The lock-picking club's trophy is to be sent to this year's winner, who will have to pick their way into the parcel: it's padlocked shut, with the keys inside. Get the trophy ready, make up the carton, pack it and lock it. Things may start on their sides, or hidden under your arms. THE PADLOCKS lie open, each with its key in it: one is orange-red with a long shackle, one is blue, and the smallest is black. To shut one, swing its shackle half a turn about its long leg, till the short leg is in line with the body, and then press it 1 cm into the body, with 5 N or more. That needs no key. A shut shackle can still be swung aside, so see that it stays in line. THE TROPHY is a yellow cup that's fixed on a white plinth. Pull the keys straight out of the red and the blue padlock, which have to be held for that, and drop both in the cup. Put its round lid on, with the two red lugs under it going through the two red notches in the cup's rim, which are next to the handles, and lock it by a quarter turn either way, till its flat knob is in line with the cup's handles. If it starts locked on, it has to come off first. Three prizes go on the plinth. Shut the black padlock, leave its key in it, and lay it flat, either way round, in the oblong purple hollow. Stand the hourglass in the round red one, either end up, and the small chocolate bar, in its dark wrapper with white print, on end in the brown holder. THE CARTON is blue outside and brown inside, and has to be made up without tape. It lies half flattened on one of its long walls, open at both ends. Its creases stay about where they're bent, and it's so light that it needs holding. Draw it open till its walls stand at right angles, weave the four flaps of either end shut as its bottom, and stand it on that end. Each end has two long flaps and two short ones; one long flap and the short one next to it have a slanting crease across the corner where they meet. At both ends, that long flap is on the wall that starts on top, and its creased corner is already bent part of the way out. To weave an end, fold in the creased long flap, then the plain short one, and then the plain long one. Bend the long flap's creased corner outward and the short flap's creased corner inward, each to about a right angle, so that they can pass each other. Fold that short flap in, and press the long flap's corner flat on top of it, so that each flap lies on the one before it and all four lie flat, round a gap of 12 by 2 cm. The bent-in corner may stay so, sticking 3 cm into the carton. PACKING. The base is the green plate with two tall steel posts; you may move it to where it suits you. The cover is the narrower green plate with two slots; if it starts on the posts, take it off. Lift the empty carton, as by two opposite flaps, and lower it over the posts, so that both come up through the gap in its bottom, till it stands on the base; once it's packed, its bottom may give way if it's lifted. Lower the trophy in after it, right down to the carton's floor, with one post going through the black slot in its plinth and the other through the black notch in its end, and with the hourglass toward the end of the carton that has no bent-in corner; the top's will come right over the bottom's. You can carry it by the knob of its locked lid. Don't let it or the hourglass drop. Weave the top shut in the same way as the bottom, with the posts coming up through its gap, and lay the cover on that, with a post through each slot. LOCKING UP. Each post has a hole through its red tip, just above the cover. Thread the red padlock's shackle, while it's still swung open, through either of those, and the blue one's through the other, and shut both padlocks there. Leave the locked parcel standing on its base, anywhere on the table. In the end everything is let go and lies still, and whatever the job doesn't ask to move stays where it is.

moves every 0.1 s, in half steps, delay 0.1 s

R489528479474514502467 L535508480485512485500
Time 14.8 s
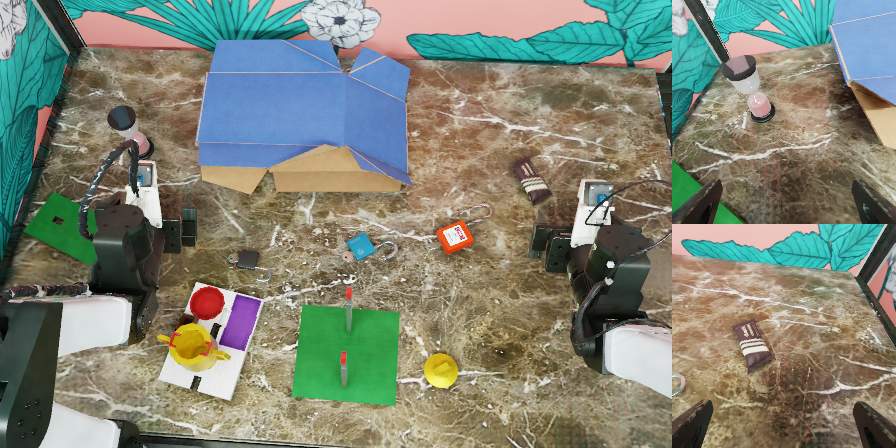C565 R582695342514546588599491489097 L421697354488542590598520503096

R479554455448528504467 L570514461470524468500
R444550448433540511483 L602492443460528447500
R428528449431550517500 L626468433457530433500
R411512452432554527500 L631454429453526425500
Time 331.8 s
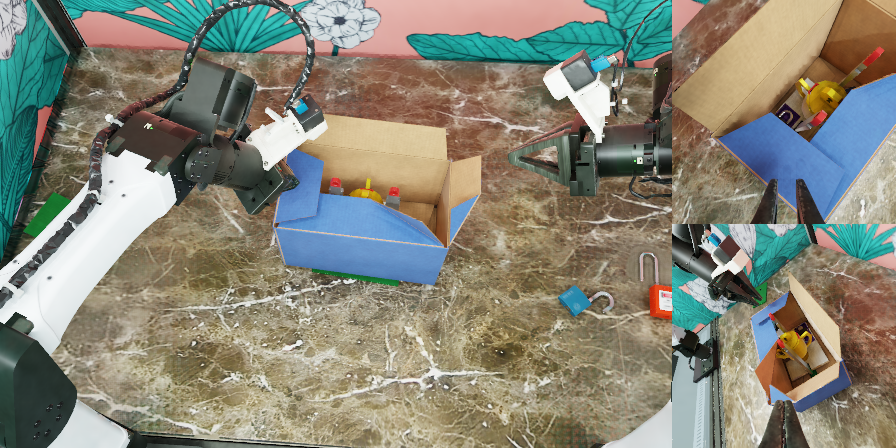C565 R546647340413545521543547577000 L478669344548582531554500416026

R458520625541494431500 L381516522512416505540
R457534639551496424500 L373524523512408503540
R462544645557498422500 L369526525514404503532
R467578627555498424500 L369530525514402501515
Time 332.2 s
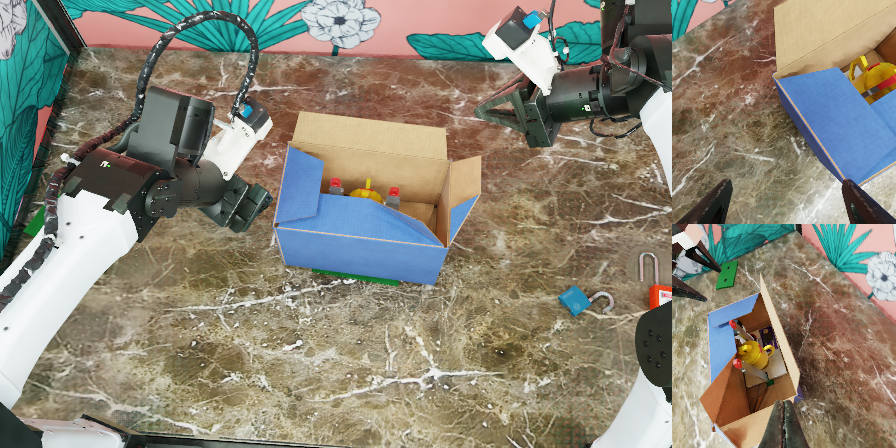C565 R536648357427562527546517587000 L461671344531582548580505440086

R468602614555496428500 L369534521514400501506
R468612586544496441500 L367536517516400501500
R465610573537494453500 L367536515516400501500
R474564530524500470500 L364550511512402503500
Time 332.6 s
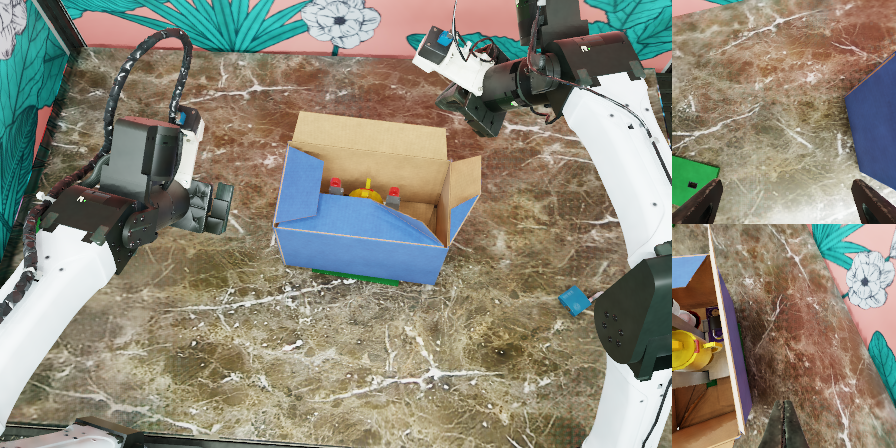C565 R527663369445575536540486591000 L442676344505580559598508481096

R483518491515506483500 L364562509510402505500
R495474458501518488500 L366556511512402505500
R502432442495526488500 L369546513516402505500
R501436428487534487500 L368546509519402507500
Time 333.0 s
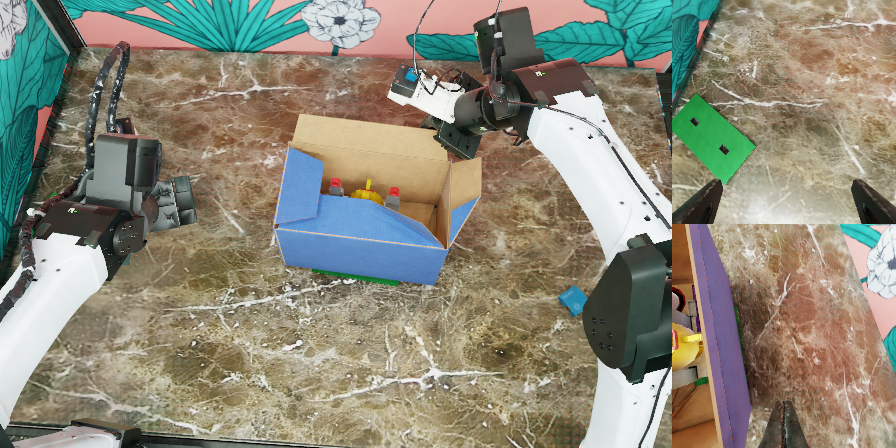C565 R524673366453581535538483591000 L423682345477578558596509526096

R500472414477536486500 L366550501517404507500
R500504412469540484500 L365564493513404507500
R504532414461546483500 L367572487511404507500
R504554438457550483500 L389574488510416505500
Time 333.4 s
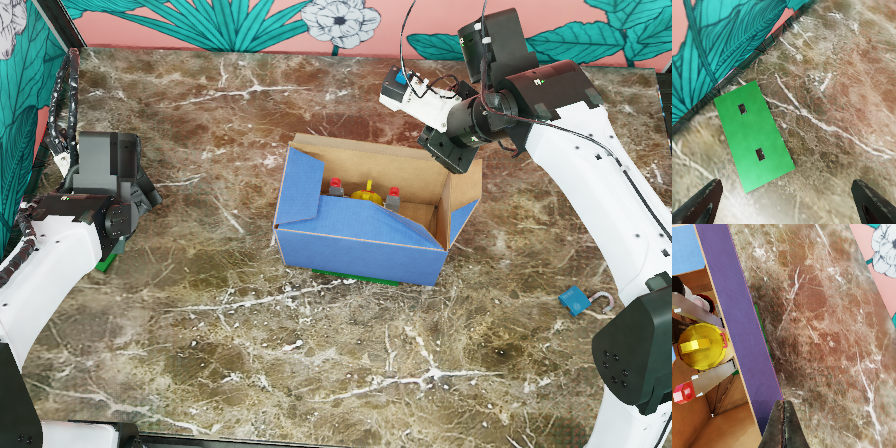C565 R522667355461586532549490587000 L404690345453575546575507566096

R499566458457552487500 L407568492512426505500
R500572476465540490500 L436540500514448505500
R499578488473530492500 L456518503514464505500
R503560490481518491500 L478506503512480503500
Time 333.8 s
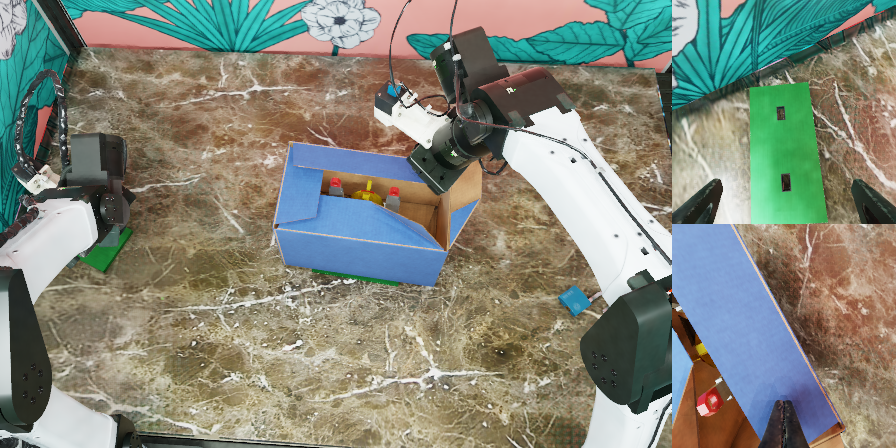C565 R521674349469592522564504576000 L392699344442575531551504586096

R507546485487512491500 L488508503506488504500
R516500473489508491500 L490510501502490504500
R525458462491506491500 L490512497500492504500
R533424458493504492500 L492512497498492504500
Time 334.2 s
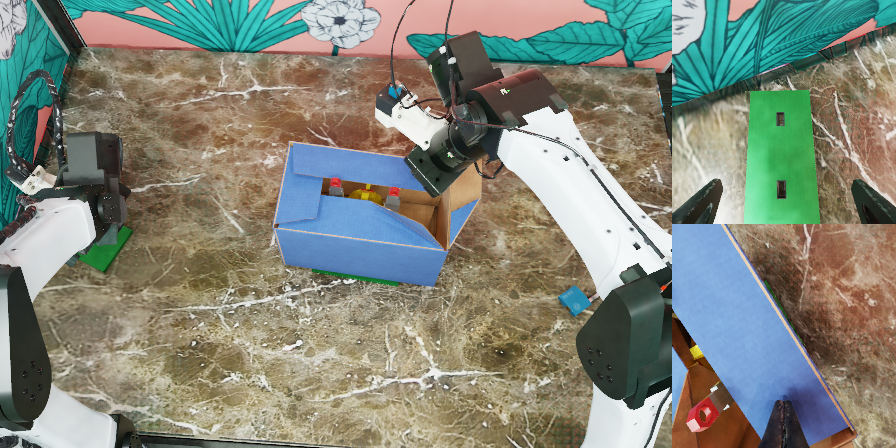C565 R521675348470593520568507573000 L391699345442575532547499588096

R537394461500504496500 L492514495498494504500
R531368482515500507500 L492514495498494504500
R528352496525500516500 L491514493496494504500
R539354511546494533500 L491514493496494504500
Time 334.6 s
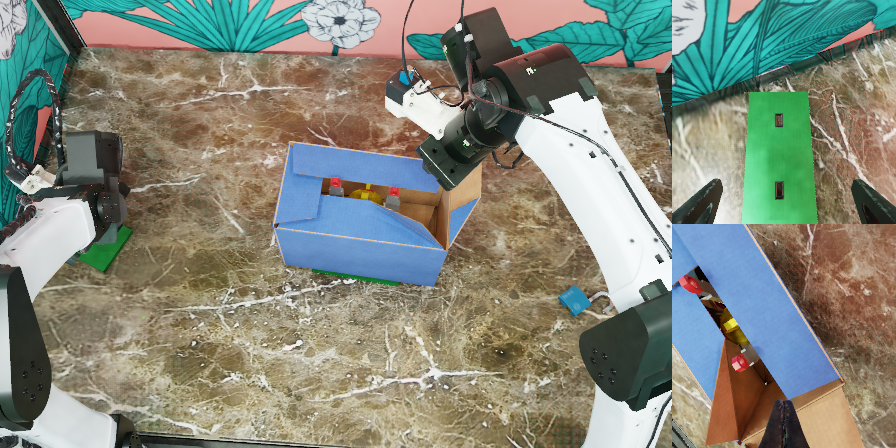C565 R524662345469593519568508573000 L391698346442574533547498588096

R548362521563490544500 L491514493496494504500
R573410511573486547500 L491514493496494504500
R585444514583484546500 L491514493496494504500
R575522515568484533500 L491514493496494504500
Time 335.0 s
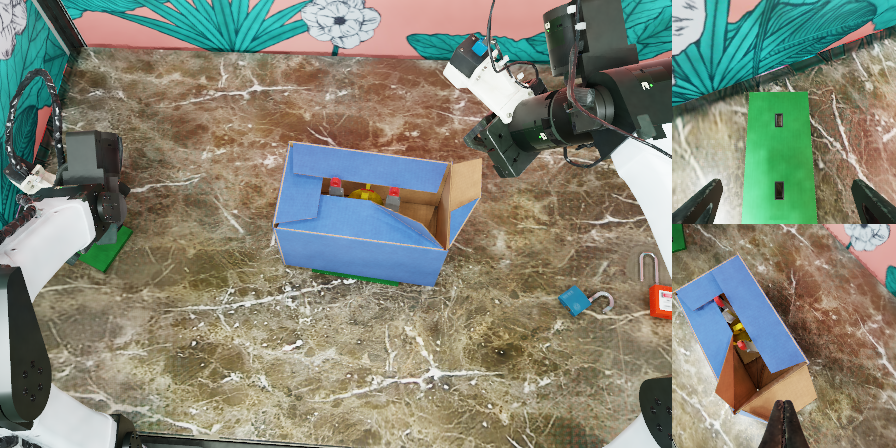C565 R536647343451579537567506574000 L391698346442574533547498588096

R560570524556486522500 L491514493496494504500
R532588526539488513500 L491512493496496506500
R519590517526492506500 L492506495498496506500
R509542515524494502500 L494502496
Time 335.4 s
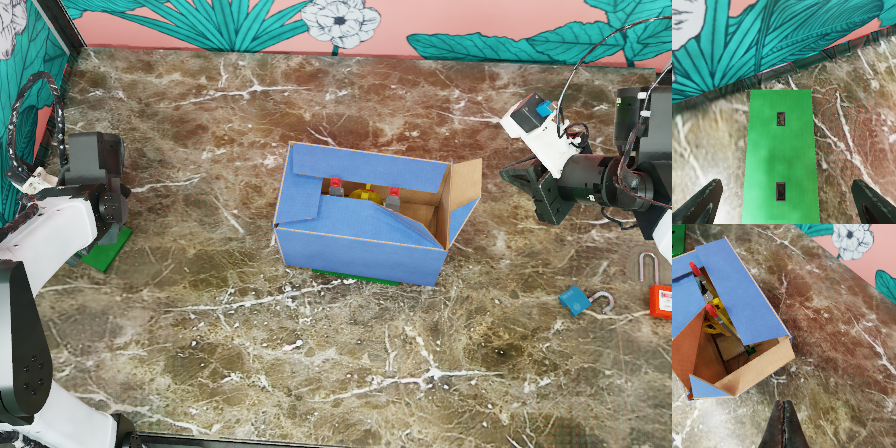C565 R548664341441567545565506576000 L390700345441575531546499589096

R509514513520498501500 L494504494
R503496508514498501500 L496504494
R500498500508498501500 L496506494
L496506494
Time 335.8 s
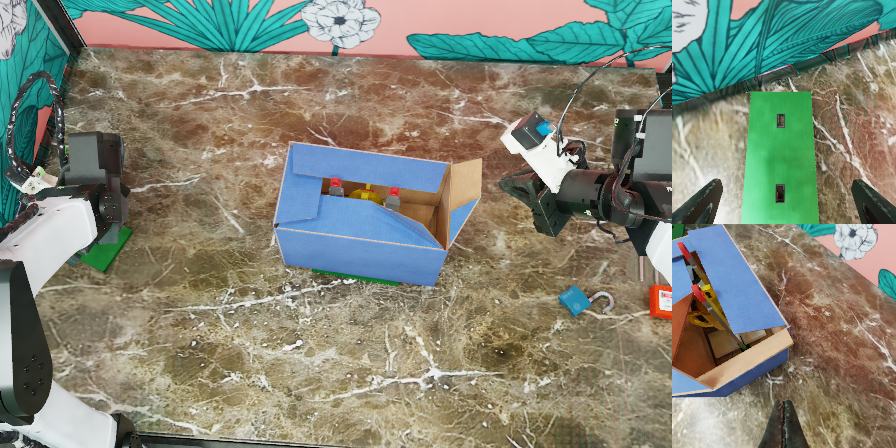C565 R549669341439564547563504577000 L390700345441574531545499589096

L496506494
L496506494
L495506492
R502496502 L496504494
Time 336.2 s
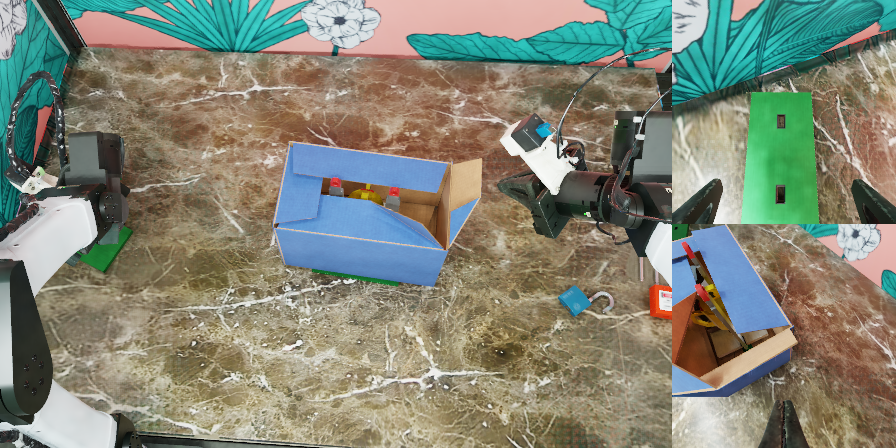C565 R548670341438564546563504578000 L390700345440574531545499589096

R502490504506500498500 L498504494
R502490504 L500504494
R500494502 L500504494
R500496502 L500504494
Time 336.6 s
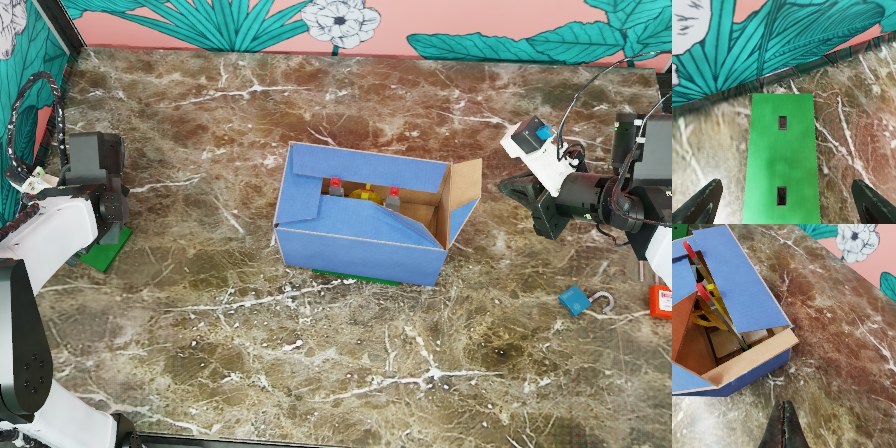C565 R548670340438563547562503578000 L390700345439573531545499589096

R500496502 L500504494
R502496504 L500504494
R502496504 L500506494
R502496502 L502506496
R500496502 L502504496
R500496504
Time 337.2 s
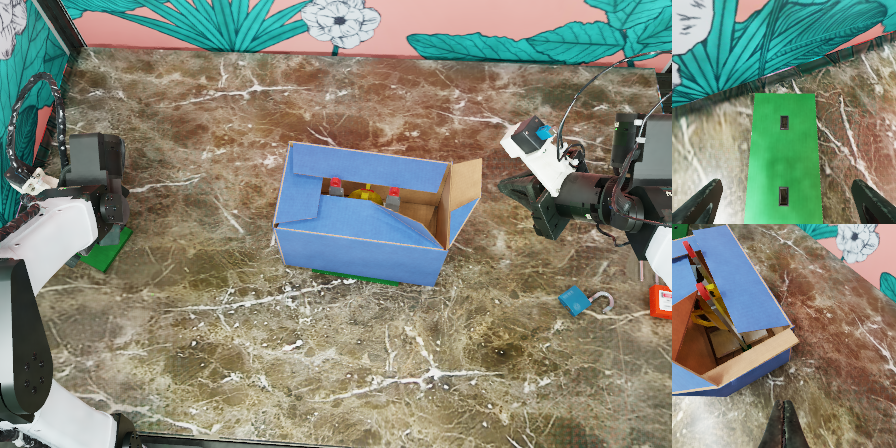C565 R548669340438563547562503578000 L389700345439573530544500590096

R502496504
R502498504
R502496504
R502498502
R502498502
R502496504
R502498504
R485524517502504496500
R468550532502508494500
R456534533497512490500
R448510530493514488500
R454486527489522483500
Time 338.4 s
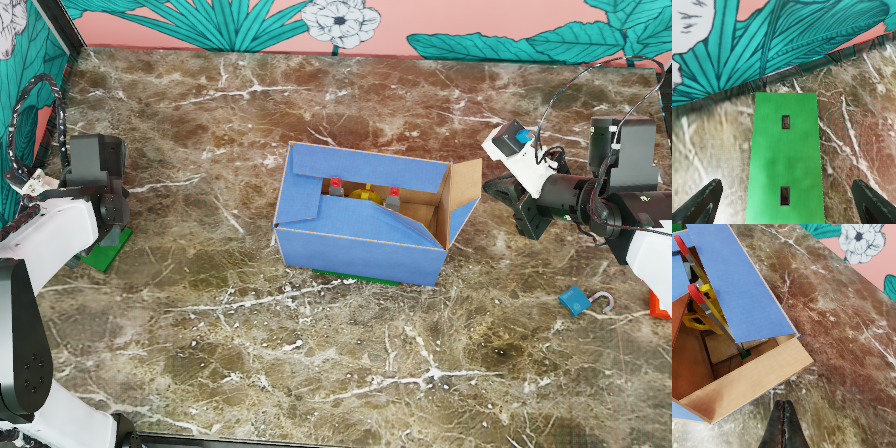C565 R543673342440564547562501578000 L389700345439573530544500590096

R458470527487526479500
R454480525482528477500
R449502522478530475500
R449528518476530476500
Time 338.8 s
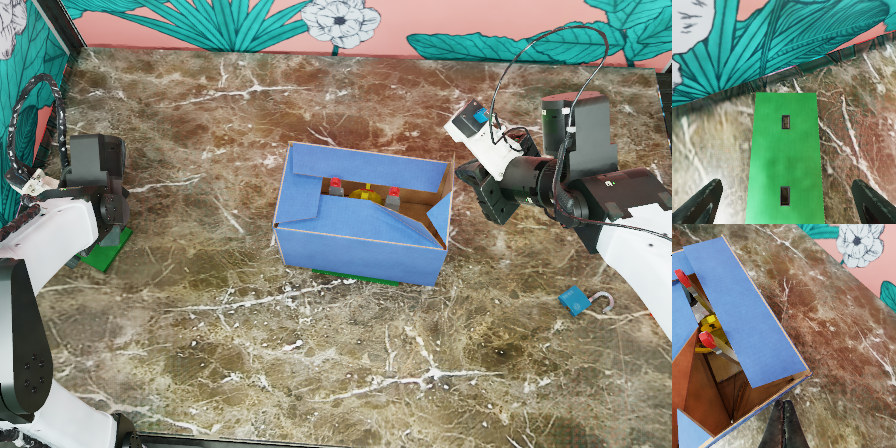C565 R533667345448570549567497574000 L389700345439573530544500590096

R449542518476530478500
R461548517481528481500
R469548516483526485500
R484550505485520487500
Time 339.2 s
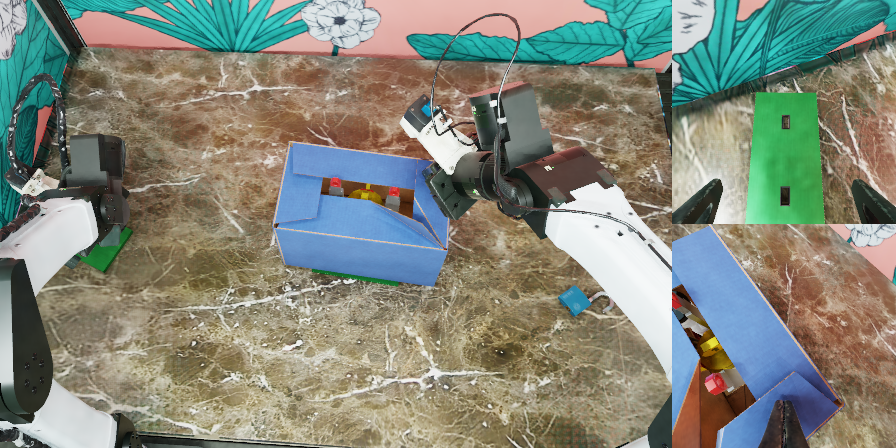C565 R523671347459578547573497569000 L389700345439573530544500590096

R494554496485514491500
R499548490485510491500
R501546486485506493500
R515516479487504493500
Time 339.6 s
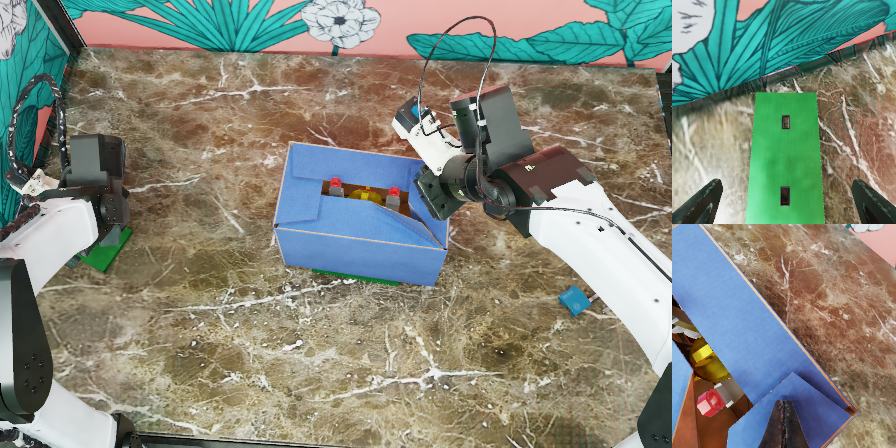C565 R522674347463580546576498565000 L389700345439573530544500590096

R526486472487504493500
R535452457489510489500
R536418447493514486500
R534394448505534486500
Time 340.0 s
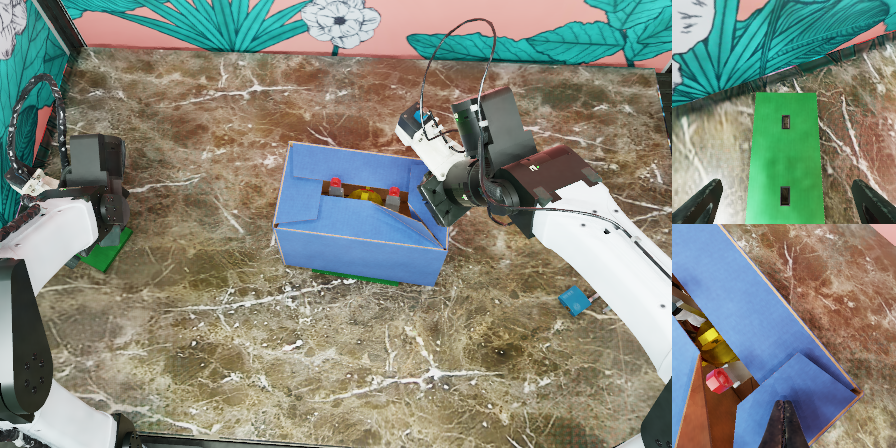C565 R524672343465584542577499564000 L389700345439573530544500590096

R530390446513554483500
R509416429517574491500
R497436424522590498500
R487488431521594511500
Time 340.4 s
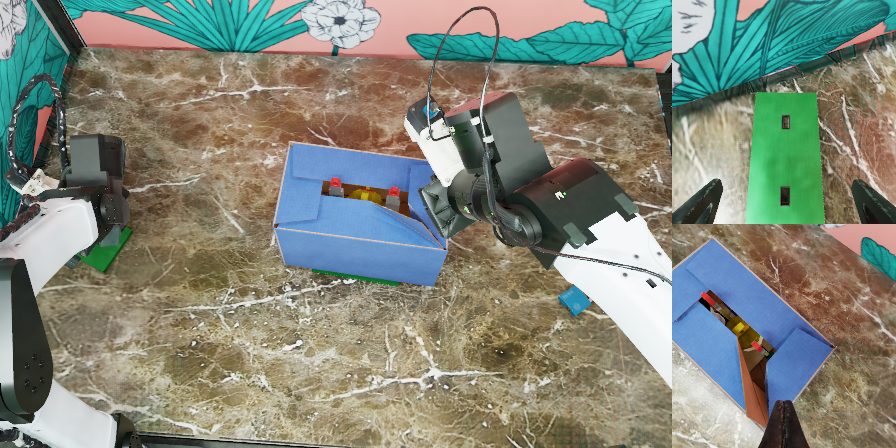C565 R523656332476581554587493549000 L389700345439573530544500590096

R486538441517592521500
R490600477505570516500
R483626509499550510500
R502576552501534508500
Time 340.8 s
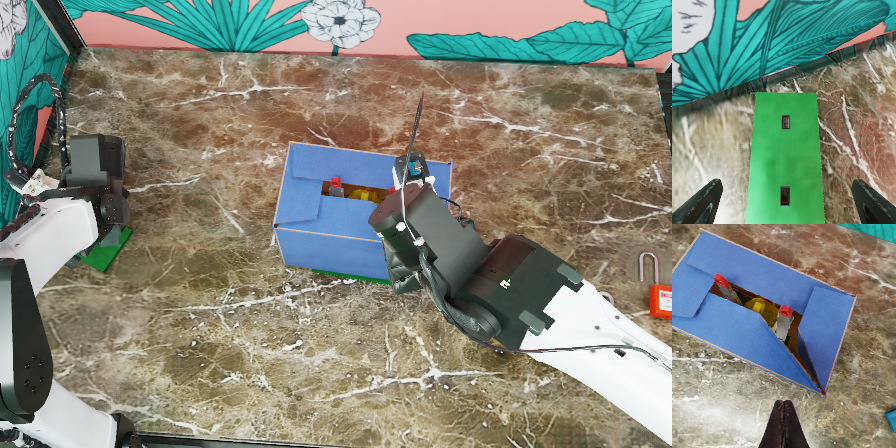C565 R517664320490579560598497521000 L389700345439573530544500590096

R515530573502522506500
R536502580500514504500
R543502575494508500500
R530522560494502496500
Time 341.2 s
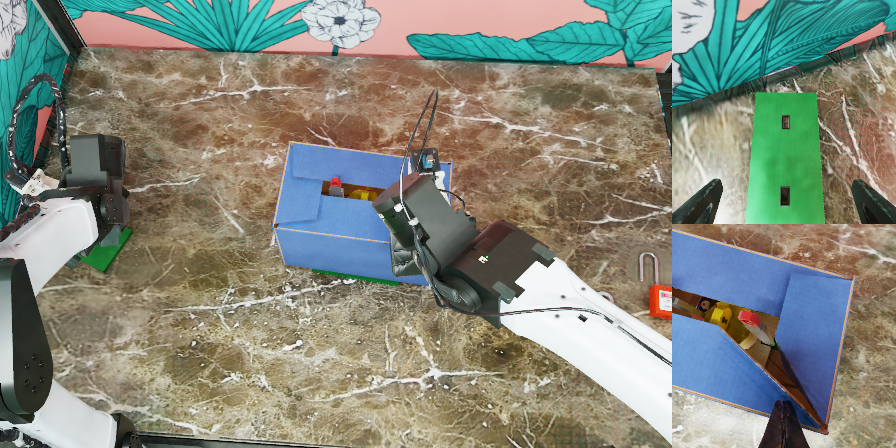C565 R521673328495582557600500508000 L389700345439573530544500590096

R525542546496500494500
R516544527498500494500
R515544515499500492500
R516542505495502488500
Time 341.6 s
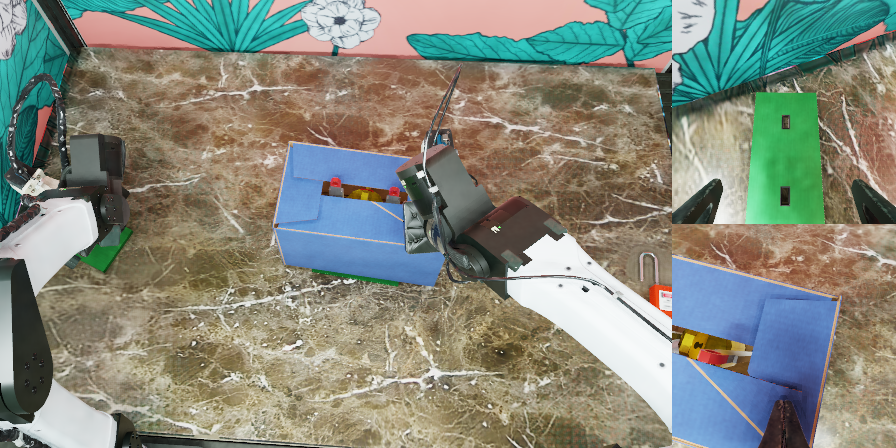C565 R525675334494583555600502508000 L389700345439573530544500590096

R520538499493502486500
R515508483493504486500
R510482471495504488500
R513466457493502488500
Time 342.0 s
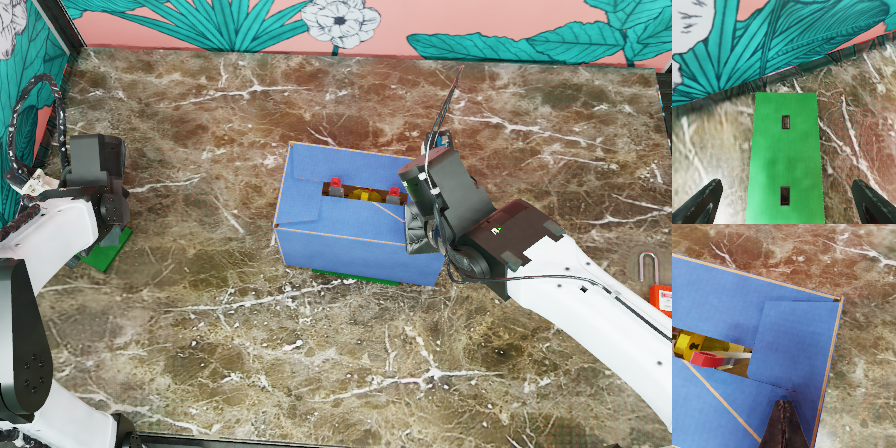C565 R525676334493583555600502509000 L389700345439573530544500590096

R518452447493504488500
R517450461497504492500
R517458479502506496500
R511474491502506496500
